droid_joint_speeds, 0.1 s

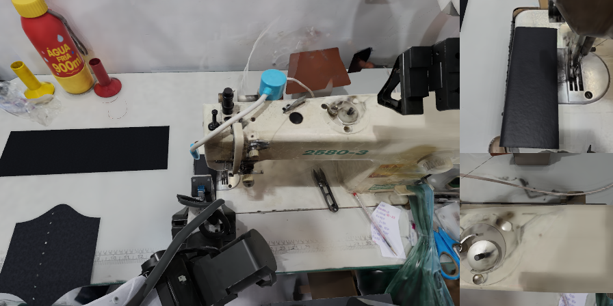R joints -14 77 99 -85 -5 -12, 269 -259 307, 47 -2 -88, 0 -100 2, 92. L joints -66 80 28 -9 -46 -54, 217 20 53, 80 -1 -60, -1 -100 1, 60. Camera 65 0 552, 48 -6 -88, -6 -100 4

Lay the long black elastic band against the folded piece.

[0.00, 0.00, 0.00, 0.00, 0.00, 0.00, 0.00, 0.82, -1.29, -0.54, -0.10, 1.05, 1.37, 0.63]
